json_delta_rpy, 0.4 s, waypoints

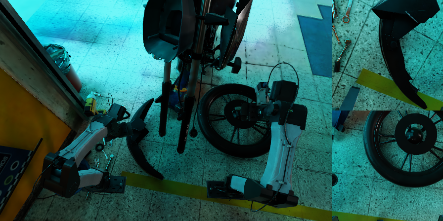R 271 -352 606, 49 -1 -87, 0 -100 1, 92. L 238 246 378, 19 0 -98, 31 -95 6, 92. Camera -105 -13 1268, 49 3 -87, 5 -100 -1

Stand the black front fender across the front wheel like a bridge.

{"left": {"position": {"x": -29.7, "y": -40.7, "z": -132.9}, "rotation": {"roll": -0.7, "pitch": 6.4, "yaw": 12.5}}}
